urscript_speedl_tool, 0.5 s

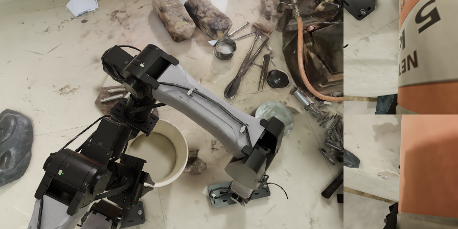R -118 543 129, -41 80 -45, 86 18 -48, 6. L -56 562 16, 51 85 -11, 30 -5 95, 6. Camera 787, 0 94 33, 100 0 0

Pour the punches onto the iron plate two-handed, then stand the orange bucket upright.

speedl(in_tool([0.021, 0.019, 0.065, -0.16, -0.05, 0.08]), a=5) # right
rq_move(255) # right
speedl(in_tool([0.015, -0.024, 0.038, 0.05, -0.13, -0.08]), a=5) # left
rq_move(255) # left
